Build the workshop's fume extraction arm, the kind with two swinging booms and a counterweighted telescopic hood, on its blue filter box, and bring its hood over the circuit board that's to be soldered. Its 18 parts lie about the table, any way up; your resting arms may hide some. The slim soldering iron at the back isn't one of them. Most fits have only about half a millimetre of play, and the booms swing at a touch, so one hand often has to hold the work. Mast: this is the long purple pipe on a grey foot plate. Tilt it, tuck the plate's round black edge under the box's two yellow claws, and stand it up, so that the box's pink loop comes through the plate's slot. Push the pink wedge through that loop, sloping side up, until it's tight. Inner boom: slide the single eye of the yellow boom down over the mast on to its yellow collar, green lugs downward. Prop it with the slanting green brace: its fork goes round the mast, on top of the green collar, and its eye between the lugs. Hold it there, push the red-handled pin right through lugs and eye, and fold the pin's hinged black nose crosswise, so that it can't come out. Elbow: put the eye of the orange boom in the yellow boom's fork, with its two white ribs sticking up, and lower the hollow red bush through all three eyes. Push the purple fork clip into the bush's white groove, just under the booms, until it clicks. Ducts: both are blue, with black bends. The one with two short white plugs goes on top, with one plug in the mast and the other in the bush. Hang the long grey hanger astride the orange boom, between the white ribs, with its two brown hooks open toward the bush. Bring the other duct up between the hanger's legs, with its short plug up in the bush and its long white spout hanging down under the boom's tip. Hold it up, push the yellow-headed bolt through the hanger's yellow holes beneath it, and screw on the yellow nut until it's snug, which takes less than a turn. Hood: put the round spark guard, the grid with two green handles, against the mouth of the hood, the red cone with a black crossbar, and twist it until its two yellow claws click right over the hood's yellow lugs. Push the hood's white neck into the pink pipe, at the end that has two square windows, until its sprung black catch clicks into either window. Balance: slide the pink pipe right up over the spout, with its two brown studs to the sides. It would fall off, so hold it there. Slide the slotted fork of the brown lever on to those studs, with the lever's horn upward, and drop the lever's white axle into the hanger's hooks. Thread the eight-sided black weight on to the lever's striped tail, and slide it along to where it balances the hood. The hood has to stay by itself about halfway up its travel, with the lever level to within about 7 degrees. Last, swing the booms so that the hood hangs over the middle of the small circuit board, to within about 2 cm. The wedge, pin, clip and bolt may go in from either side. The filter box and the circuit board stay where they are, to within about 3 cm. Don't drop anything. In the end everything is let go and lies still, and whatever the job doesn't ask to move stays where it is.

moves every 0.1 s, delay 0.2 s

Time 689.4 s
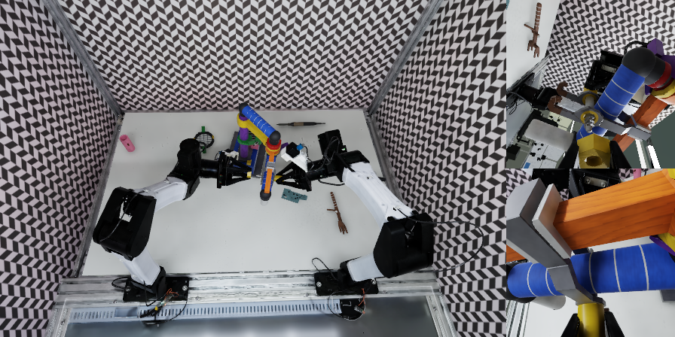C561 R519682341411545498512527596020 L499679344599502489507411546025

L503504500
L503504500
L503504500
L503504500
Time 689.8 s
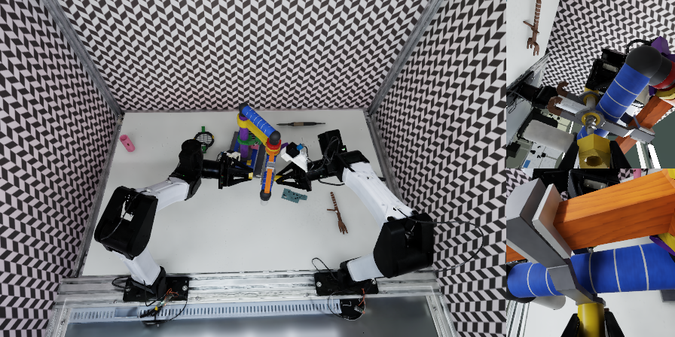C561 R519682341411545498512527596020 L500679343599502488507412546025

L502503500
hold
hold
L500498500
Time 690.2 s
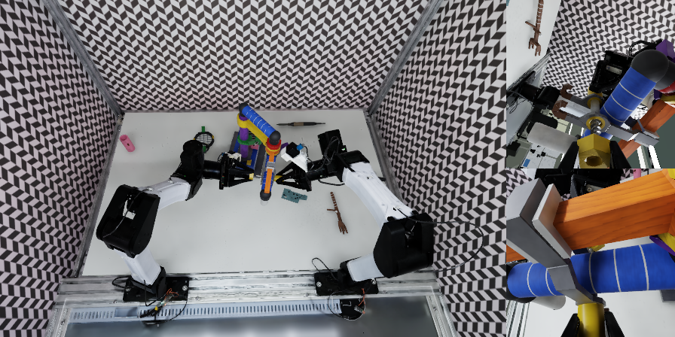C561 R519682341411545498512527596020 L501681344599502487508412547025

hold
hold
hold
hold
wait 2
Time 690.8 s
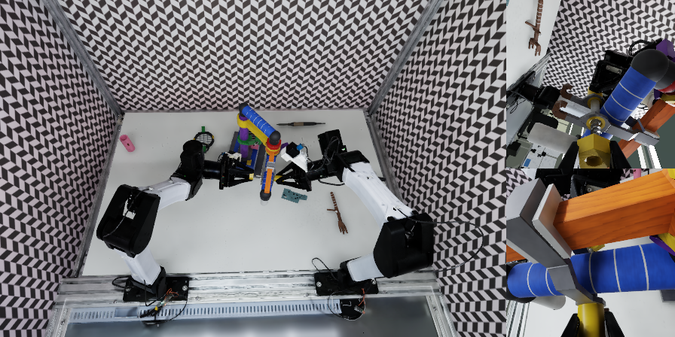C561 R519682341411545498512527596020 L501681343599502487508412546025

hold
hold
hold
hold
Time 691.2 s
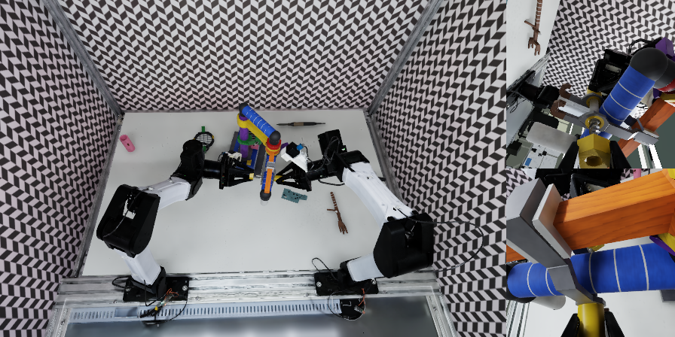C561 R519682341411545498512527596020 L501680343599501486508412546025

L501500500
hold
L502500500
L503500500
L504500500
L503500500
L502500501
L501500502
L501500502
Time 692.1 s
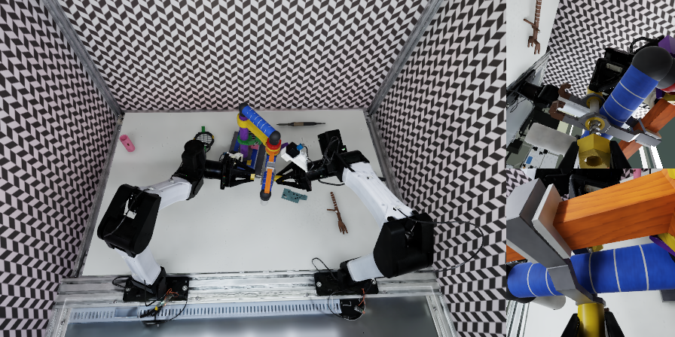C561 R519682341411545498512527596020 L502680343599501485508411546025

L501500502
L503500502
L505500501
L506500501
L506499500
L506499501
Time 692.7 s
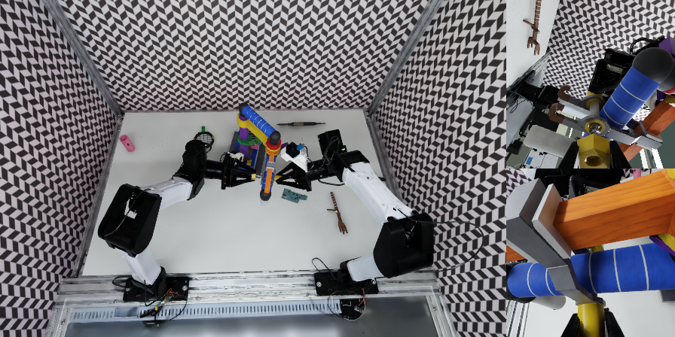C561 R519682341411545498512527596020 L503680343599501486508411546025

L506499501
L504500501
L502500501
hold
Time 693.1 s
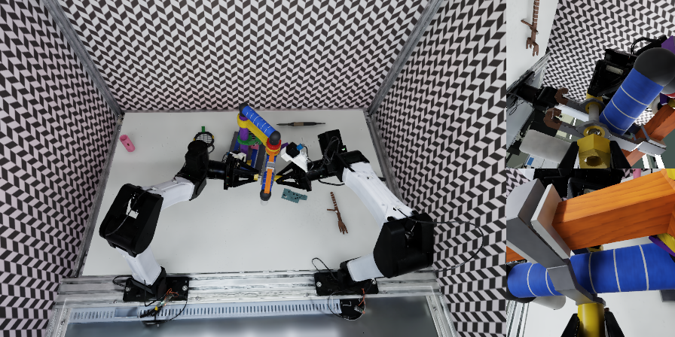C561 R519682341411545498512527596020 L504680343599501486508411545025

hold
L500500501521499495490
L500500501543500491490
L500501501562500488490
L500501500573500486490
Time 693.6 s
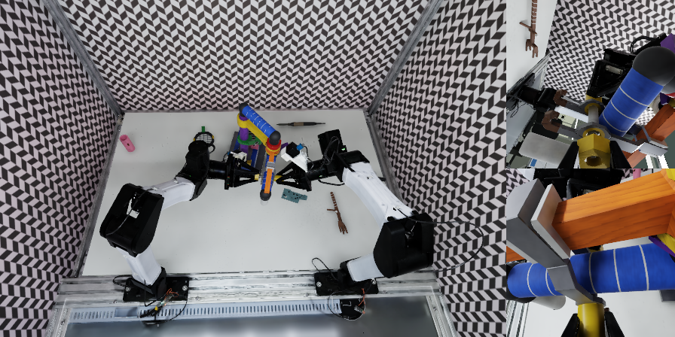C561 R519682341411545498512527596020 L505680343599501486506408538025

L499501500578500485490
L499501500581500485490
L499501500582500485490
L499501500583500485490
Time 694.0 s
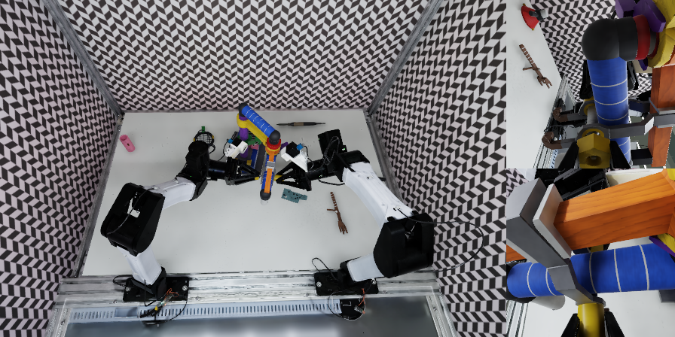C561 R519682341411545499512526596020 L505680342599501485497404474025

L499501500583500485490
L499501500582500485490
L499501500582500485490
L498501500582501485490
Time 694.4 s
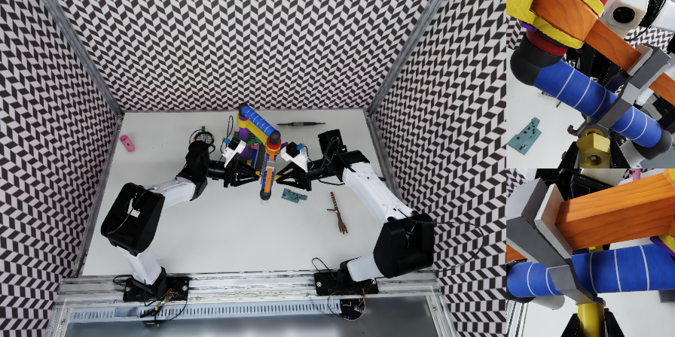C561 R519682341411545499512526596020 L505681343599501485487451414025

L498501500582501485490
L498501500582501485490
L498501500582501485490
L498501500582501485490
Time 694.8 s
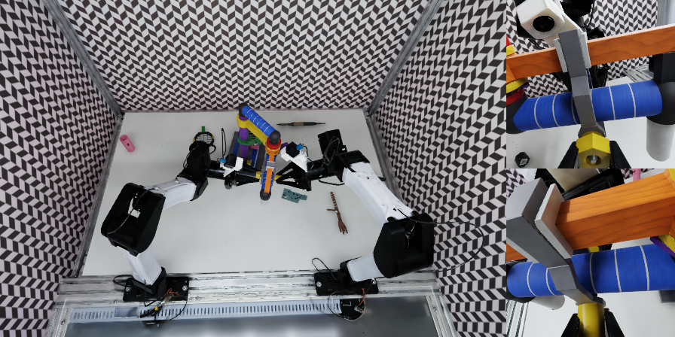C561 R519682341411545498512526596020 L506681343599502485485528405025

L497501500582501485490
L497501500581501485490
L497501500581501485490
L497501500581501485490
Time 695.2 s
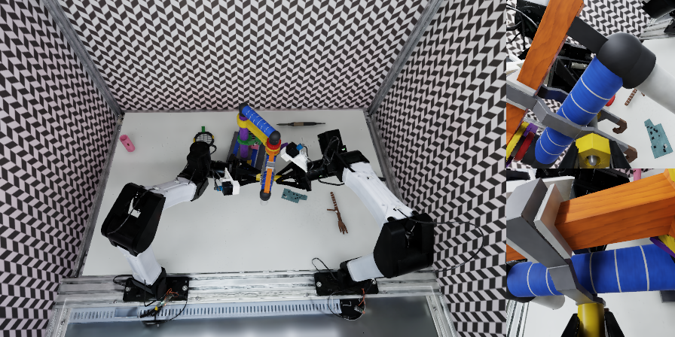C561 R519682341411545498511526596020 L506681343599503486491588454025

L497501500559501489490
L496502500536500494490
L496502500518500497490
L496502500509500499490
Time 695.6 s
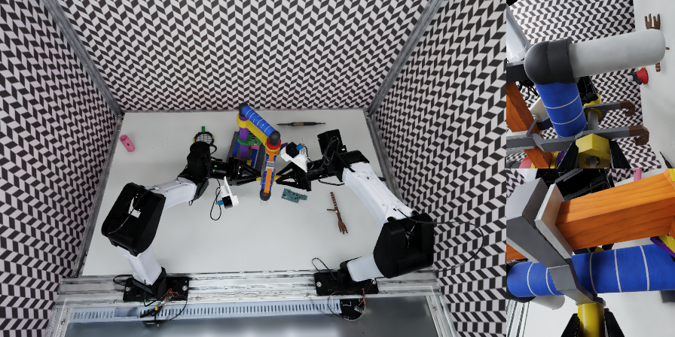C561 R519682341411545498511526596020 L506681343599502486500599517025

L496502500504500500490
L496502500
L496502500
L496502500
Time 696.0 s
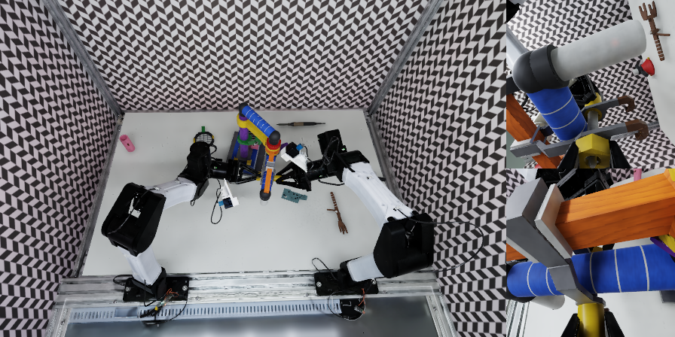C561 R519682341411545498511526596020 L507681343599502486503594534025

L496502500497500501490
L497501500497500501490
L497501501497499501490
L497501501497499501490
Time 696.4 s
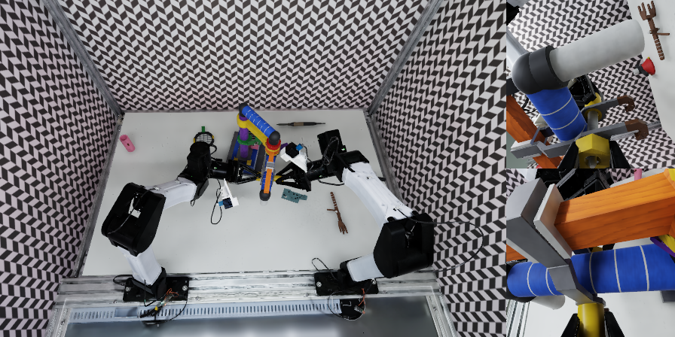C561 R519682340411545498511527596020 L506681343599502486503594535025

L497501501
L498501501
L498501501
L498501501
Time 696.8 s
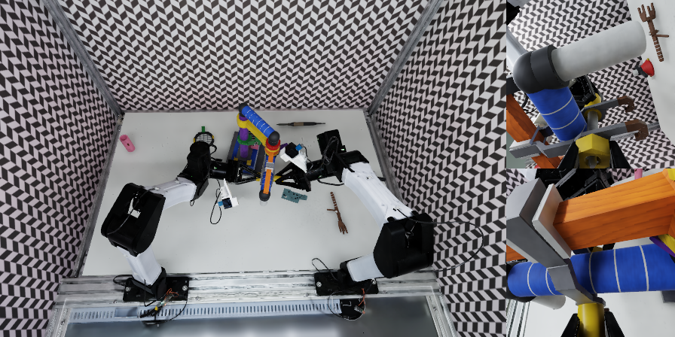C561 R518682340411545498511527596020 L506681343599503485502594534025

L498500501
L498501501
L498501501
hold
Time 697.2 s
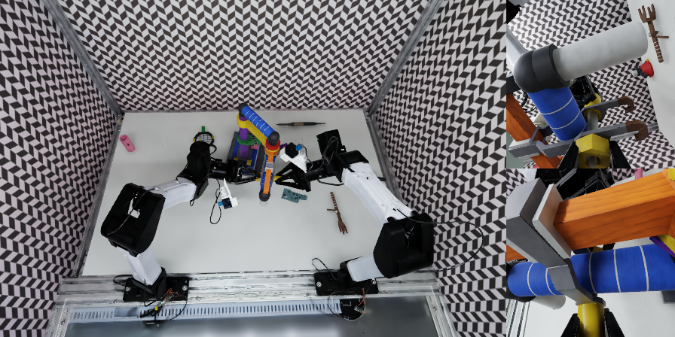C561 R518682340411545498511527596020 L506681343599503485502595532025

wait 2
L499501502500499500514
L499501501500499500514
L499501501500499500513
L506497496
L510495493503503499500
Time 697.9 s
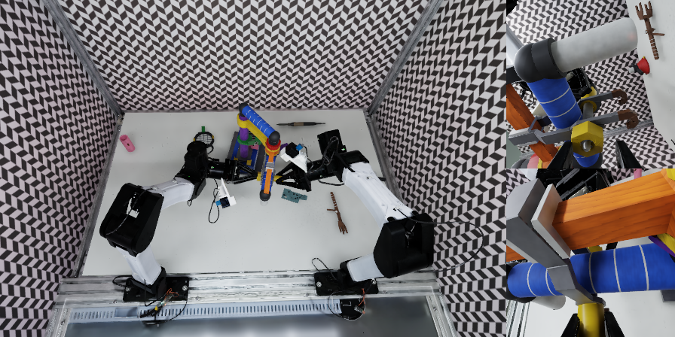C561 R519682340411545498511527596020 L504682345599503488501595531037

L509496494503503499500
L506496497503502499500
L503496500503501499500
L502496501
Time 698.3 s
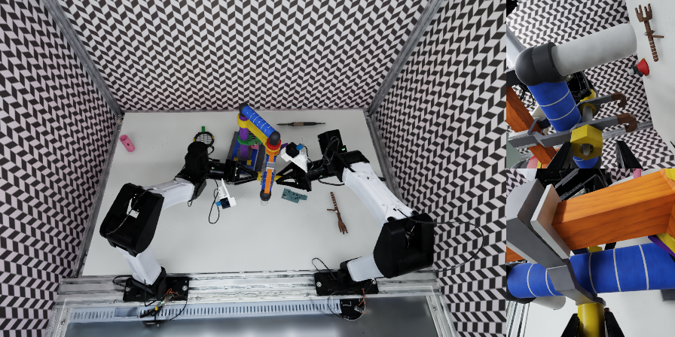C561 R519682341411545498512527596020 L505682344599503487501595530037

L501496501
L501497501
hold
hold
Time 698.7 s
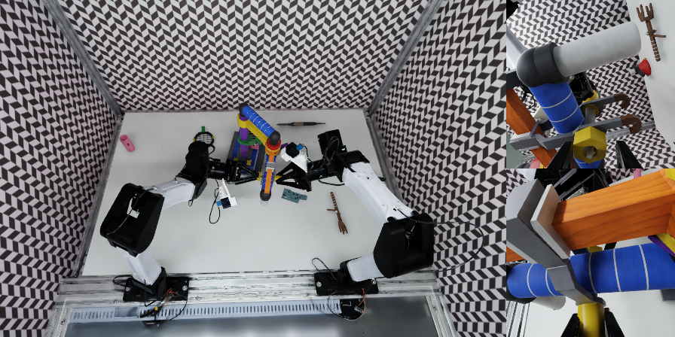C561 R519682341411545498512527596020 L505682344599503487501595531037

hold
L500501500477500504500
L500500500455499508500
L500500500437499511500
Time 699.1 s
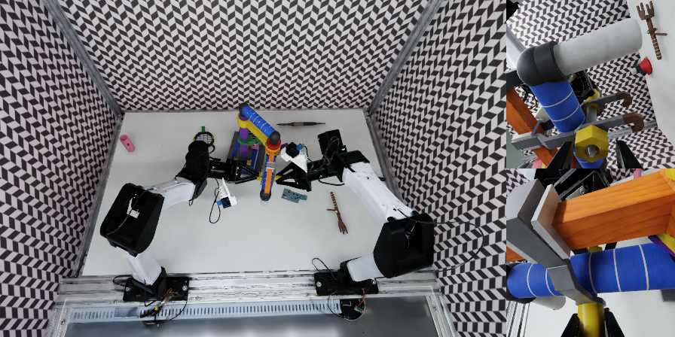C561 R519682341411545498512527596020 L505681344599503487501595531037

L500501500427499513500
L500501500422499514500
L500502500419499515500
L500502500418499515500
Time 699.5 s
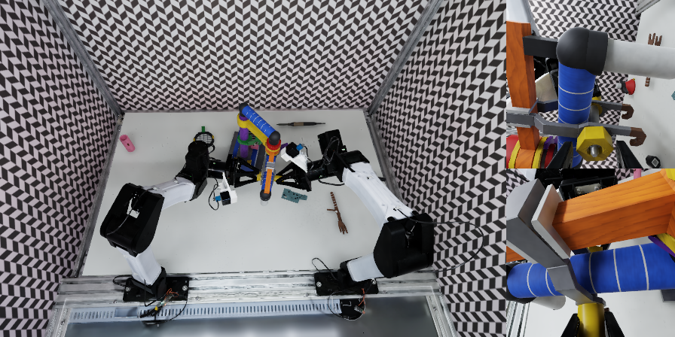C561 R519682341411545498512527596020 L505681344599503486494597478037

L500502500418499515500
L500502500418499515500
L500502500418499515500
L500503500417499515500
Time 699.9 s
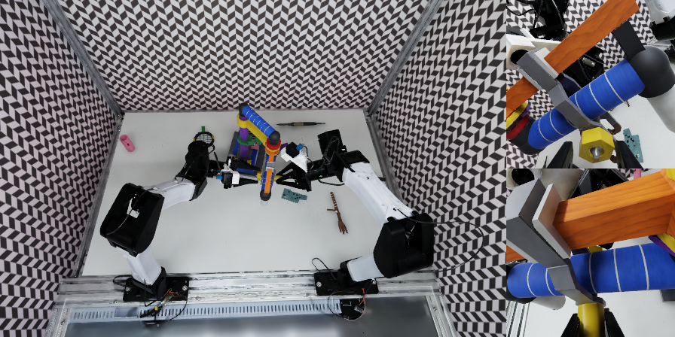C561 R519682341411545498512527596020 L505681343599502486487554417037

L500502500418499515500
L500502500418499515500
L500503500418499515500
L500502500418499515500
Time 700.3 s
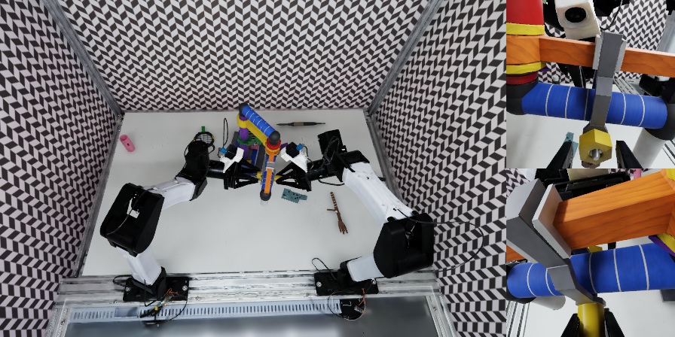C561 R519682341411545498512527596020 L505681343599502485486478403037

L500503500419499515500
L500503500441499511500
L500503500463500507500
L500503500481500504500
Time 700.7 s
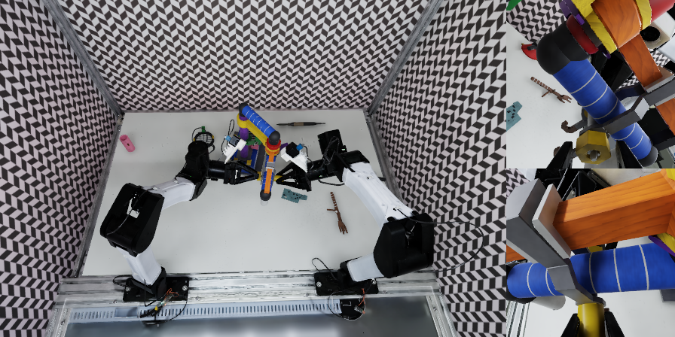C561 R519682341411545498512527596020 L505680343599501486493416446037

L500502500490500502500
L500502500494500501500
L500501500497500500500
L500501500499500500463
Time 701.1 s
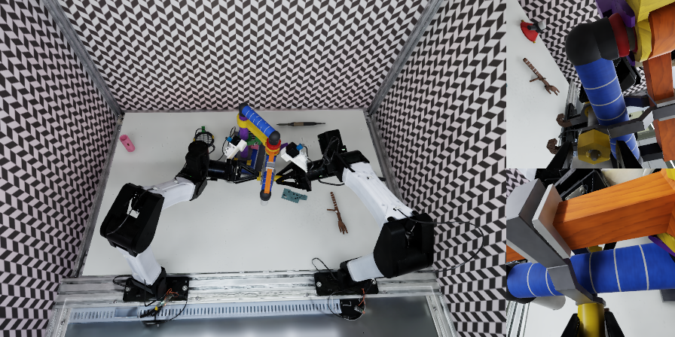C561 R519682341411545498512527596020 L505680343599501486496406466037

L500501500501500500463
L500502500501500500477
L500502500501500500477
L500502500501500500477
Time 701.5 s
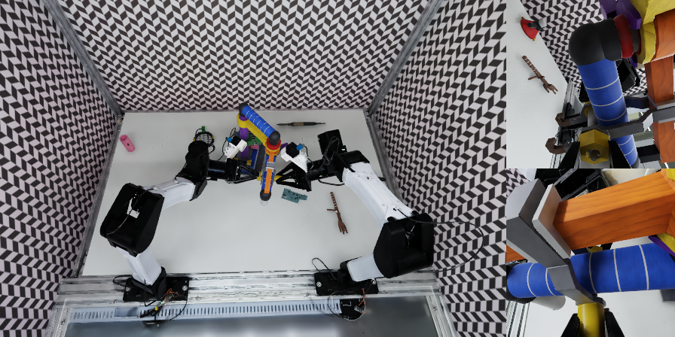C561 R519682341411545498512527596020 L505680343599501486497405469025

hold
hold
hold
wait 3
L500501500519500496490
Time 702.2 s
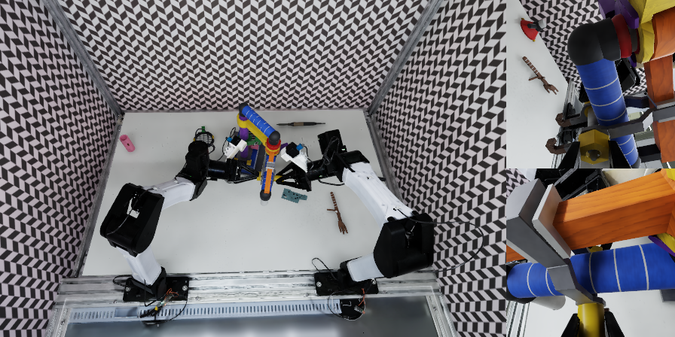C561 R519682341411545498512527596020 L505680343599501486496405468025

L500501500538500493490
L500501500554501490490
L500501500562501489490
L499501500565501488490
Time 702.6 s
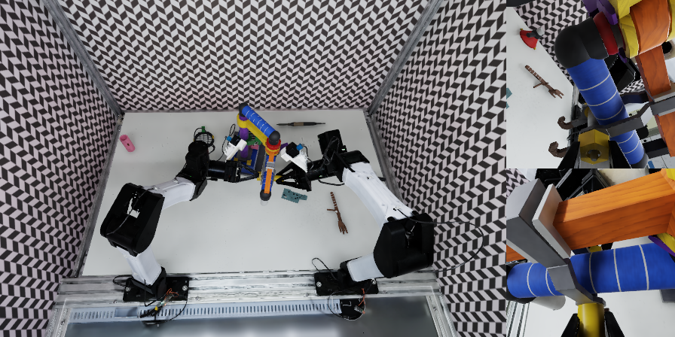C561 R519682341411545498512527596020 L505680343599501486494414450025

L499502500567500488490
L499502500548500491490
L499502501530500495490
L499502501514499498490
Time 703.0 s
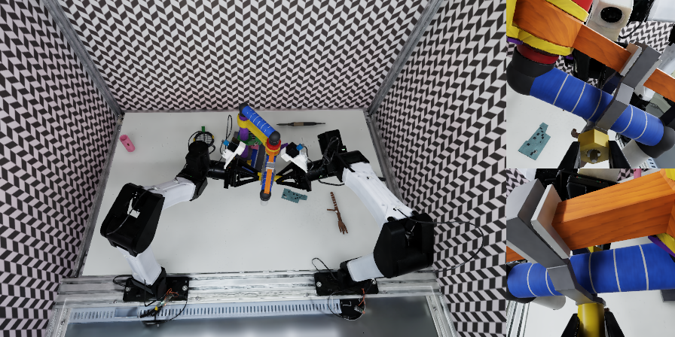C561 R519682341411545498512527596020 L505681342599501485487459410025

L499502501506499499490
L499502501
L499502501
L499502501
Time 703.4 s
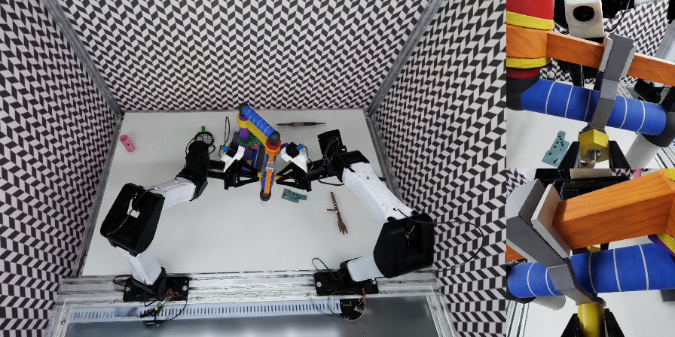C561 R519682341411545498512527596020 L505681342599501485485477404025

L499502501
L499502500
L499502500
L499502500
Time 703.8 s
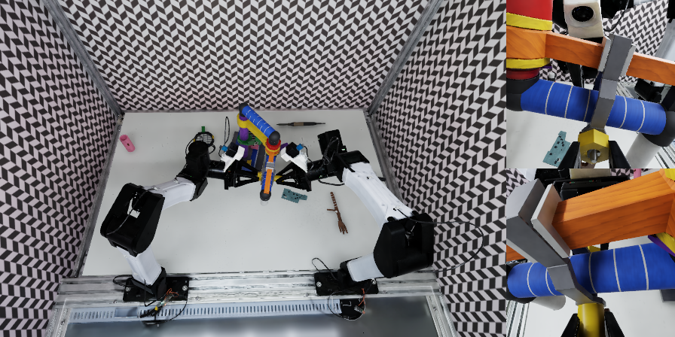C561 R519682341411545498512527596020 L505681342599501485485479403025

L499502500
L500502499
L500502499512501498490
L500502499526501496490
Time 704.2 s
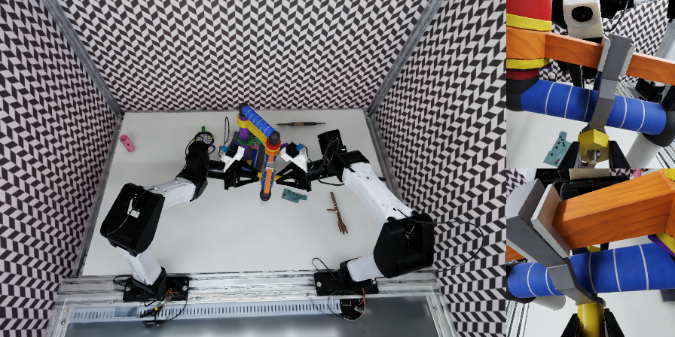C561 R519682341411545498512527596020 L505681342599501485486479403025

L499502500538501493490
L500502500544500492490
L500502500534500494490
L500501500523500496490
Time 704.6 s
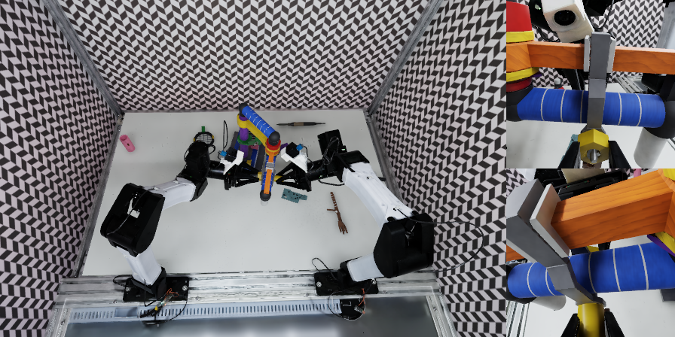C561 R519682341411545498512527596020 L505681342599502485485501401025

L500501500513500498490
L499501500508500499490
L499501500505500499490
L499501500503500500490
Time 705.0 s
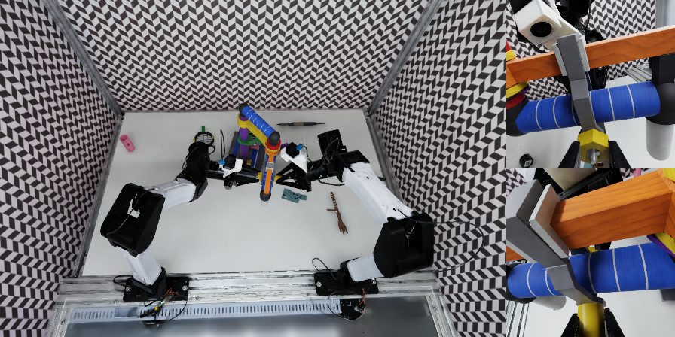C561 R519682341411545498512527596020 L506681342599502485485523404024

hold
hold
hold
hold
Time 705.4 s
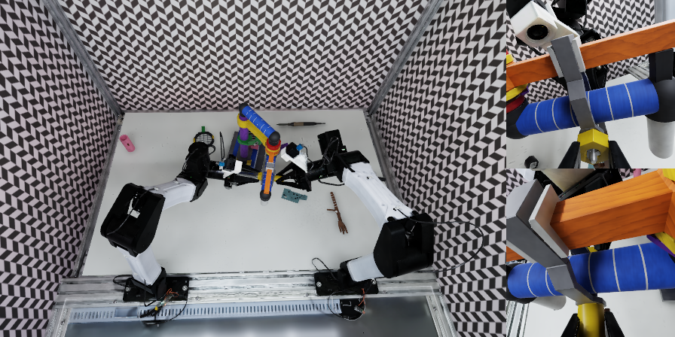C561 R519682341411545498512527596020 L506681342599502485485527405024

hold
L500501500512500498490
L500501501525501496490
L500501500537501493490
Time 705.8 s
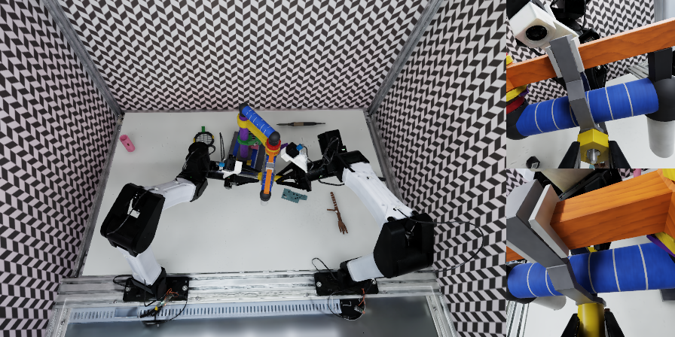C561 R519682341411545498512527596020 L506681342599502485485529405024

L499501500544501492490
L499500500536501493490
L499500500527501495490
L499500499521501496490
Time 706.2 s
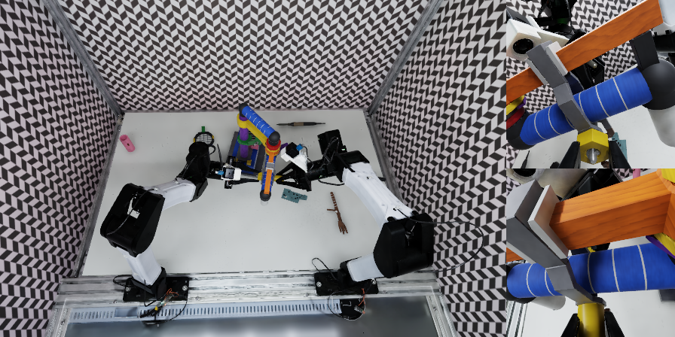C561 R519682341411545499512526596020 L506682343599502486486549414024

L499500499518502496490
L499500499517502496490
L499500499516502496490
L499500499516502497490
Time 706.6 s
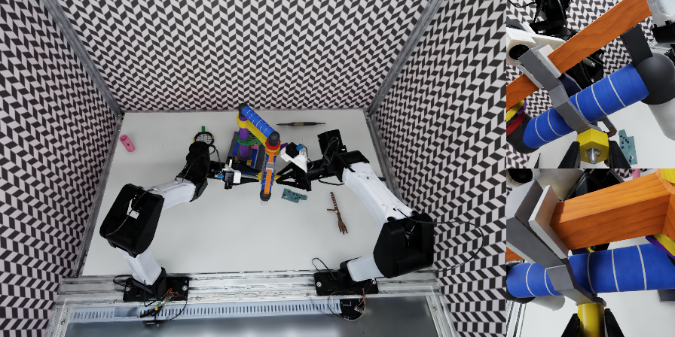C561 R519682341411546499512525596019 L506682343599503487487557419025

L499500499537502493490
L499500499559502489490
L499500499555502489490
L499499498544503491475
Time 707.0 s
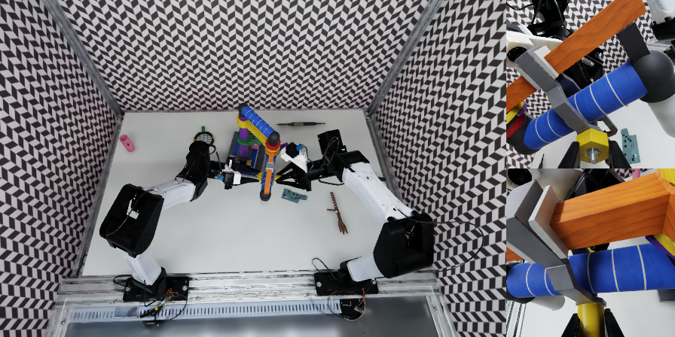C561 R519682341411546499512525596019 L506682343599503487488564424025

L499498498532503493475
L499498498526503494474
L499498497523503495490
L499498498521503495490
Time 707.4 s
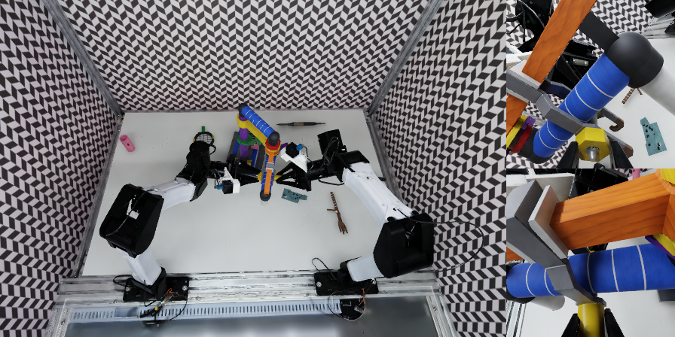C561 R519682341411546499512525596019 L506682344599504488490580441027

L499498497520503495490
L499498497519503495490
L499498497518503495490
L499498497517503495490
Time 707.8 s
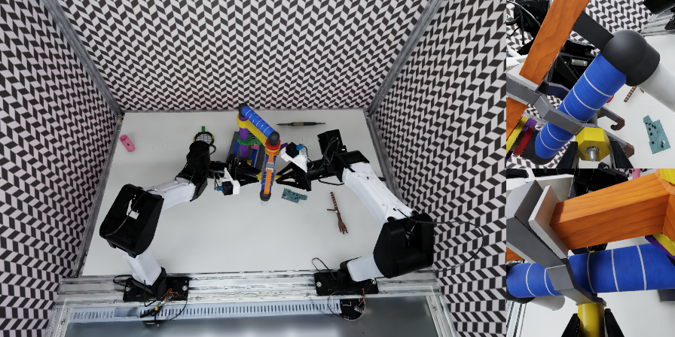C561 R519682341411546499512525596019 L506682344599504488490583445027

L499498497517503495490
L499498497517503495490
L499498497517503495490
R500500500 L500499498517503496490
L500500500515503496490
R500500500500499500514 L500500500512503497514
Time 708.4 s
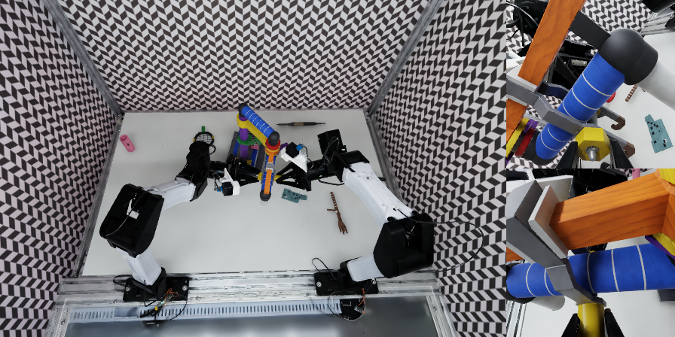C561 R519682341411545499512525596019 L506682344599504488490585448027

R500500500500499500514 L500499499509503497514
R500501500501499500512 L500499499506502498512
R503509505504501496500 L501495500
R504512506504502494500 L501493501496500500500
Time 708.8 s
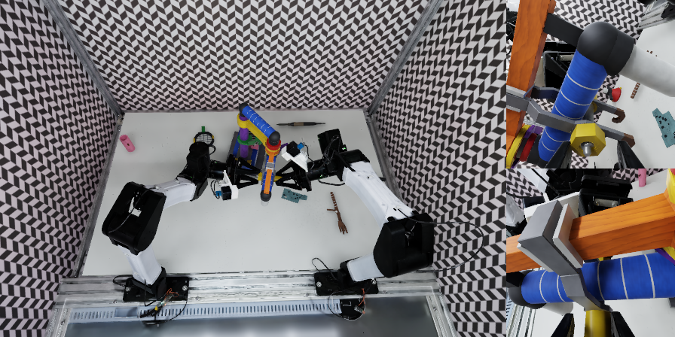C561 R518680339409541495509530595032 L505683344599503486492592461040

R504512506504502494500 L502494502495499501500
R504512506504502494500 L502494502494499501500
R504512505503502495500 L502494502495499501500
R503511504502502495500 L502494502496499501500
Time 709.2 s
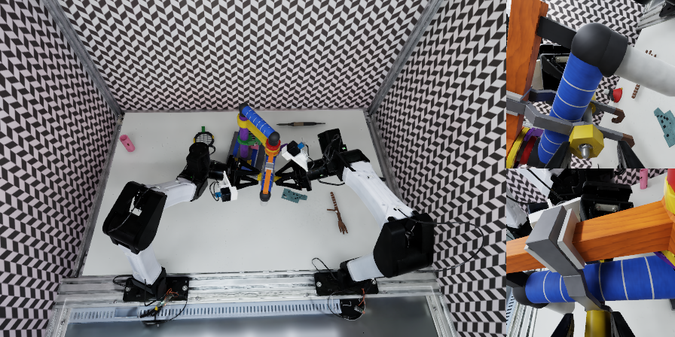C561 R518679339409541495508530595032 L505683343599503485492592463040

R502508502501501497500 L501494502
R501505501 L501495502
R501502501 L501495501
L500495500
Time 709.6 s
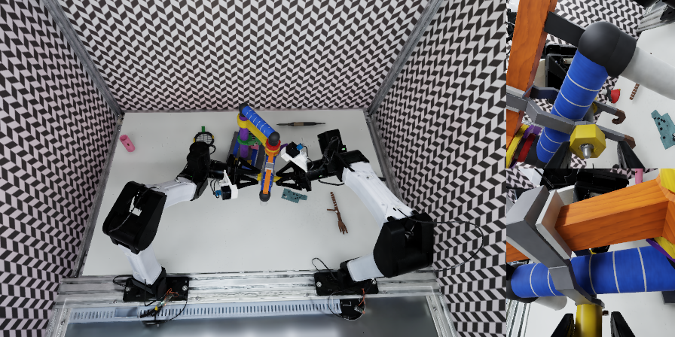C561 R519682340410544497511527596032 L505683344599503485491590458040

L500496500
L500497500
hold
hold
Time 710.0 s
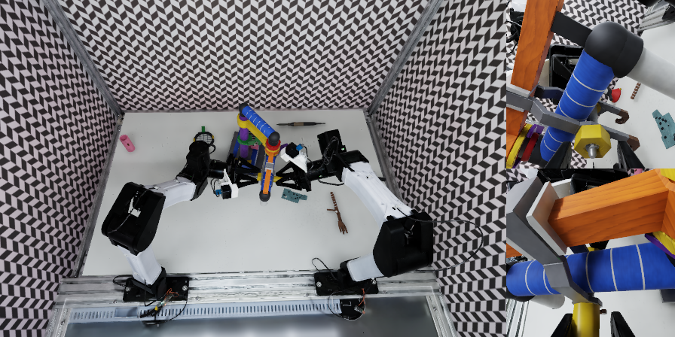C561 R519683341411545498511526596032 L505682344599503486491590458040

hold
R502497498 L492500502
R504496496 L485500504
R507494496 L478502508498497499500
R510492496 L474504510496494499500
R512489496 L476508511491489497500
R512486496 L479510510487485496500
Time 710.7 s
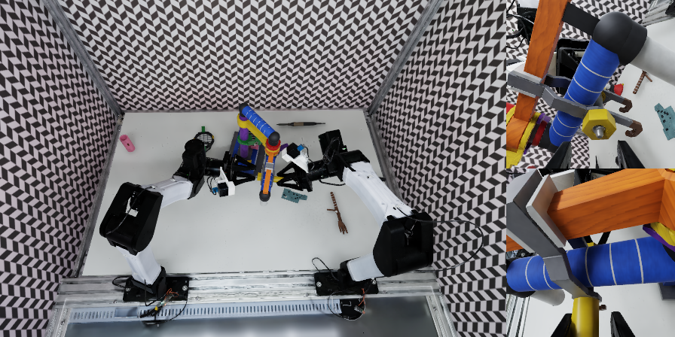C561 R520683341411546498511527596032 L501682347599502490493590458040

R511484497 L482508513485482494500
R510484496501498501500 L482507516484479493500
R514489498500498499500 L482507519484478492495
R517493500499498496500 L481509520483477491495
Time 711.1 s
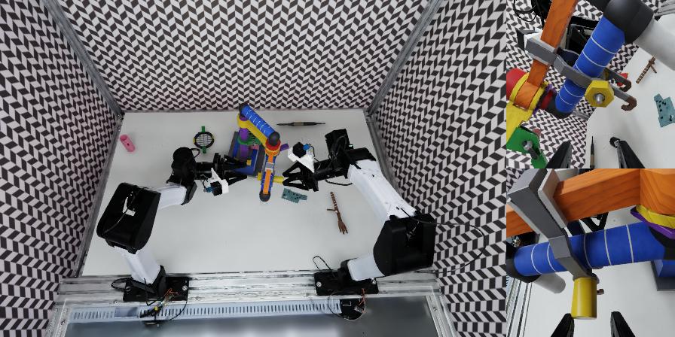C561 R525682341412547499513526596032 L495683350600499503503585448040

R527503504499498490500 L482510520483478491500
R534511505498498484500 L482512520483478491500
R531512503498498483500 L485513517486482493500
R533516501497497481500 L484516517486483494500
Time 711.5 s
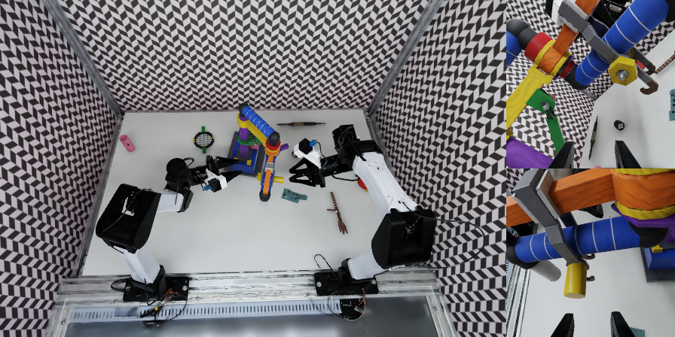C561 R531681344414551499513524596032 L490684354597493524521577439036

R536517500497496479500 L484519518485482494500
R534515501497496481500 L485520516486484495500
R537516502497496479500 L485522516485483495500
R538517502497496478500 L484523516485483496500
